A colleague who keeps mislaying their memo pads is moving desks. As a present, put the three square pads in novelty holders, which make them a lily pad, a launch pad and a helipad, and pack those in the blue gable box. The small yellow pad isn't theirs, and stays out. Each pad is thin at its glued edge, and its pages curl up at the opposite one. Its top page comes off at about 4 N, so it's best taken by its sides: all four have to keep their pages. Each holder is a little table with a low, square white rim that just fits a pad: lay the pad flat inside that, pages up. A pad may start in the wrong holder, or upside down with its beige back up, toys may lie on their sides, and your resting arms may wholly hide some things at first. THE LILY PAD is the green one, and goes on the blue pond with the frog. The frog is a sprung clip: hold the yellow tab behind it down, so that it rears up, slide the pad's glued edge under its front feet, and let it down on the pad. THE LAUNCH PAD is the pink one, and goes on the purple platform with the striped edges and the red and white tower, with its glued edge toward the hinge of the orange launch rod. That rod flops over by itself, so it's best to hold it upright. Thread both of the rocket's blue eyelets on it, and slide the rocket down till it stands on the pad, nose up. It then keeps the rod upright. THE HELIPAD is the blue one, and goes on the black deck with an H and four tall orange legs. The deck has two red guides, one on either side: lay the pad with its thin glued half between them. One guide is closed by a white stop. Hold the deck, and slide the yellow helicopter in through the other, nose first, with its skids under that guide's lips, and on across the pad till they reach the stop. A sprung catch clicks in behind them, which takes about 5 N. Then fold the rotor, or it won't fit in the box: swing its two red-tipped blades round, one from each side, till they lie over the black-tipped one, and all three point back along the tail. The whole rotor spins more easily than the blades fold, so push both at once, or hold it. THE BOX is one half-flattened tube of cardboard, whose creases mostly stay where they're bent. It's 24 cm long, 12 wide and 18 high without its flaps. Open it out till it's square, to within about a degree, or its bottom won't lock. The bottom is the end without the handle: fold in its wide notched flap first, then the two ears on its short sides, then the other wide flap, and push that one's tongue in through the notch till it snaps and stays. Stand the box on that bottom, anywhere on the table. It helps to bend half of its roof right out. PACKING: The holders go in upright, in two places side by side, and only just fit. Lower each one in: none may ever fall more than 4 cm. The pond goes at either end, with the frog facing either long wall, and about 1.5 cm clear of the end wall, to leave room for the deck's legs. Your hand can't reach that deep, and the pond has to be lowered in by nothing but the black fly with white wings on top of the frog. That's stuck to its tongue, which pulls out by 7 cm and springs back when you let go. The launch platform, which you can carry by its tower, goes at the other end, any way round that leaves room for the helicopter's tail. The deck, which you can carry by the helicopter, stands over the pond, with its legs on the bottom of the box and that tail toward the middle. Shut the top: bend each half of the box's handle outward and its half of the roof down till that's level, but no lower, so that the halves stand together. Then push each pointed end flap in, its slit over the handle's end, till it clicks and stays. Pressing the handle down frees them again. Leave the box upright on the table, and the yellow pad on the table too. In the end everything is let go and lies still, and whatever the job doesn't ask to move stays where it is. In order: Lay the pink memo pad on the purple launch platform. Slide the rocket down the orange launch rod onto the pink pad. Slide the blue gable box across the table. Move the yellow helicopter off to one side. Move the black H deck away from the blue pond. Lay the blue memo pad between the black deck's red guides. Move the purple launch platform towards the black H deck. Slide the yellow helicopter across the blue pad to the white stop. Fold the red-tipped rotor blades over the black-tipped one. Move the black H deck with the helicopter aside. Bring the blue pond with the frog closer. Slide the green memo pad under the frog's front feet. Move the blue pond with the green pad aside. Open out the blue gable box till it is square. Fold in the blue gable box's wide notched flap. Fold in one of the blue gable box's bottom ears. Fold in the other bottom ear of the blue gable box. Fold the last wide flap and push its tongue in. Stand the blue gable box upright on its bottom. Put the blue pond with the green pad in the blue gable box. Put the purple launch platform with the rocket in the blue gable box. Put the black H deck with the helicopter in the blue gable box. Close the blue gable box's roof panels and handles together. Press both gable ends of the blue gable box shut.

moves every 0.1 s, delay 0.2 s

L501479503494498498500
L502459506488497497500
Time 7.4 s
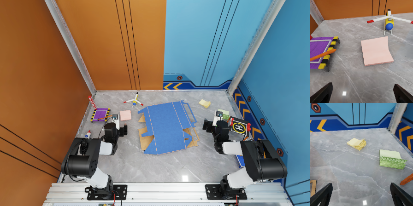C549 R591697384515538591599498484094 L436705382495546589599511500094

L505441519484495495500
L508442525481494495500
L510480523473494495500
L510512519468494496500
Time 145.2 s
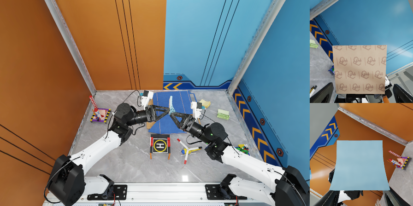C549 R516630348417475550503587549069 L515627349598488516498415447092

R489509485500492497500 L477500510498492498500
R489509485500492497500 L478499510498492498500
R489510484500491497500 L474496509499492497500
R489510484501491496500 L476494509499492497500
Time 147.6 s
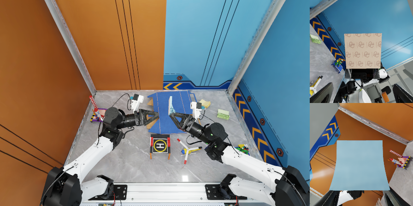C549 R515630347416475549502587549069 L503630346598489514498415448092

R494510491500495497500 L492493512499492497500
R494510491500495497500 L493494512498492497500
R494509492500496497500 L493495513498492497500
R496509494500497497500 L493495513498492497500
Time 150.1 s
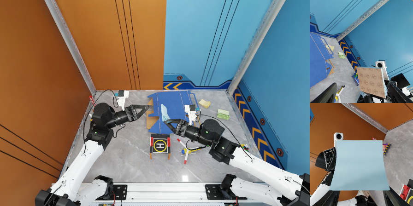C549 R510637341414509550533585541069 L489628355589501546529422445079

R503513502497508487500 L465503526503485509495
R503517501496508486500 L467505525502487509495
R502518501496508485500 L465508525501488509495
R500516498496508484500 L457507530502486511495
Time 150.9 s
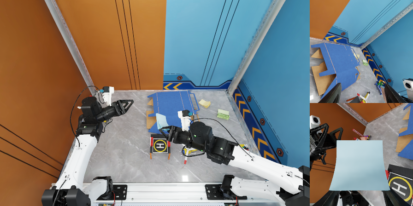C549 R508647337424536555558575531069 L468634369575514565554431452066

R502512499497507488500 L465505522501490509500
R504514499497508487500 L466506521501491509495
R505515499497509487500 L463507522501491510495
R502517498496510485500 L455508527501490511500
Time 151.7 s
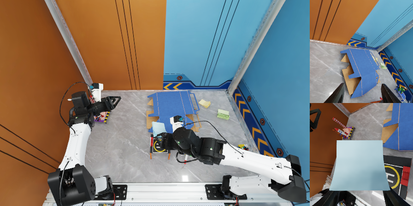C549 R504657333440557556577559523069 L449640381563525573570441459055

R505514499498509488500 L462509521499491509500
R507515500498509487500 L463511520498491510495
R509515500498509486500 L460511521498490511495
R506515499497510484500 L452511526498489513500
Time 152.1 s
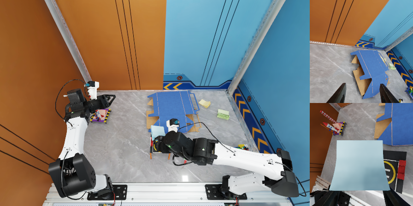C549 R503662331449565557585550519069 L440643387558530575576447462051

R507512500498508487500 L459511521498490511500
R509514500498509486500 L459514520496490511495
R511515500498509485500 L457514520496490512495
R509516499498509483500 L450514525496490514500
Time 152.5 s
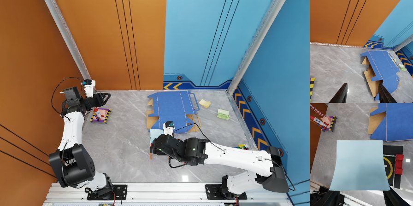C549 R501667329460573556591540514069 L431646393552536577582454466047

R510513500499508486500 L457514519496490511500
R512514500499508485500 L458517518495491512500
R513514501499509484500 L456517518494491513500
R511515501499509482500 L449517523494490515500
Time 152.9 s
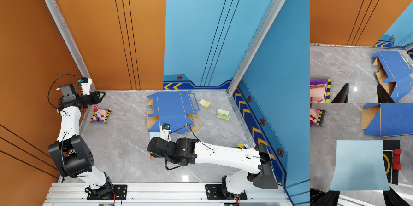C549 R501672328471579554595529509069 L421650399546542579587461470044

R512513501500508484500 L457516517494491512500
R515511501500507484500 L457520515492491512500
R516509502500507485500 L456521515491491513500
R515508503501507485500 L449521519491491515500
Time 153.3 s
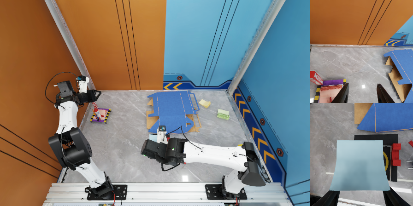C549 R500677327482583552598518504069 L412653405538548579592470474044

R515508503501506486500 L457521513491491513500
R516506503502505488500 L460524510489492513500
R515503503502505489500 L464522507489492513500
R514501504502504491500 L463520509489493513500
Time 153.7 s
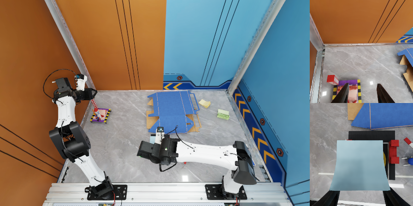C549 R500680326491586550600510501069 L402657411530556577595479478044

R512501504503504491500 L466521506489493511500
R513501504503504491500 L470520503490493509500
R512500504503504492500 L473521499489493509500
R512499504503503493500 L476519498489493509500
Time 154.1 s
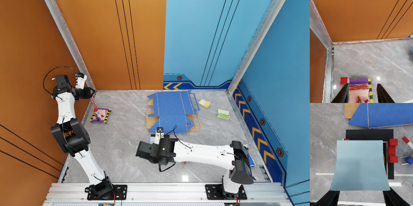C549 R500681326494586550600507500069 L396660415524563574597487480044

R512499504503503493500 L477518499490494509500
R512498504503503493500 L479518499490494509500
R512498504503503493500 L480517498491494507500
R512499504503503494500 L481517498491494507500
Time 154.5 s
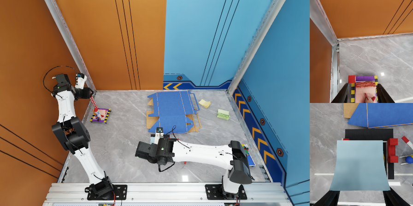C549 R500681326495587550600506499069 L393663416518568571598493482044

R512499504503503494500 L482517498491495507500
R512499504503503494500 L484515499492495506500
R512499504503503493500 L486513498493495505500
R512499504503503493500 L488511497494495504500
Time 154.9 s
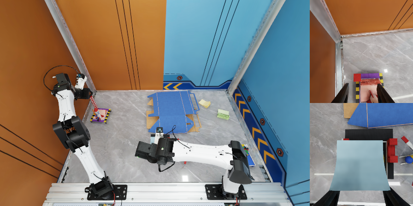C549 R500681326495587550600506499069 L390665416514572568598497483044

R512499504503503494500 L489510498495495503500
R512499504503503494500 L488508499496495503500
R512499504503503494500 L488508499496495503500
R512499504503503494500 L488508499496495503500
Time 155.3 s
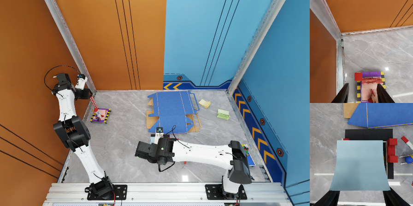C549 R500681326496587550600506499069 L390666416513574566598498483044

R512499504503503494500 L489508499496495502500
R512500504503503494500 L489509499496496502500
R511499504503502494500 L489508499496496502500
R508500503503501495500 L489509499496496502500
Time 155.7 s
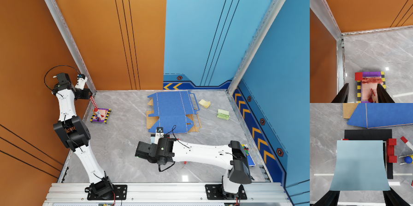C549 R501681326497586550600505498069 L390666416513574566599498483044

R506500502502501496500 L489509499496495502500
R505500502502501497500 L489509499496495502500
R504500501501501497500 L489509499496495502500
R504500501501501497500 L489509499497495502500
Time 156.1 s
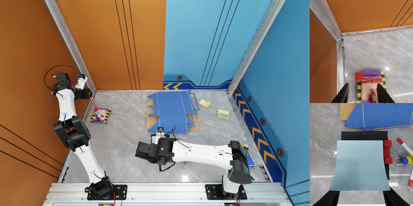C549 R502681327499586551600503497069 L390666416513574566598499483044

R504500501501501497500 L489509499497495502500
R504500501 L489509499496495502500
R504500501 L489509499496495502500
R504499501 L489509499497495502500
R504499501 L489509499497495502500
R504500501 L489509499496495502500
R504499501 L489509499496495502500
R503500501 L489510499496495502500
R504502502 L489509499497495502500
R505505502 L489509499497495502500
R505506502 L489509499497495502500
R506509502501500497500 L489509499496495502500
R507512502501500497500 L489509499496495502500
R507511503501500497500 L490509500497496502500
